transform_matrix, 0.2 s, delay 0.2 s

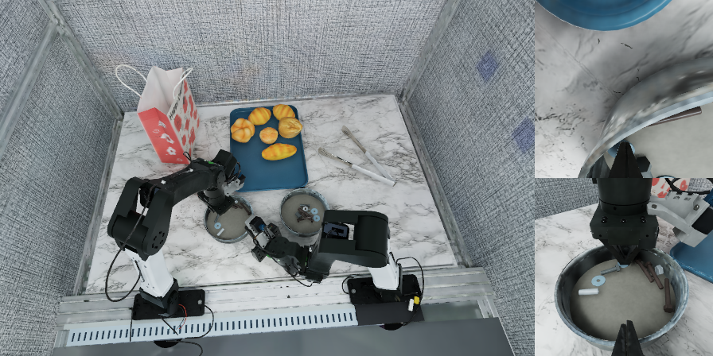R 193 72 51, 67 68 -29, 71 -71 -3, 0. L 289 168 17, 5 7 -100, -72 -69 -8, 0. Camera -142 14 935, 50 -1 -87, -6 -100 -2
right matrix: 0.225 0.708 0.669 0.193 0.185 -0.705 0.684 0.072 0.957 -0.030 -0.290 0.051; gripper: 0.000
left matrix: 0.694 -0.719 0.050 0.289 -0.720 -0.691 0.065 0.168 -0.012 -0.081 -0.997 0.017; gripper: 0.000

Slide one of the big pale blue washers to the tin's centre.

right matrix: 0.242 0.708 0.664 0.190 0.242 -0.706 0.665 0.064 0.940 -0.001 -0.342 0.036
left matrix: 0.695 -0.717 0.048 0.279 -0.719 -0.693 0.060 0.149 -0.010 -0.076 -0.997 0.012
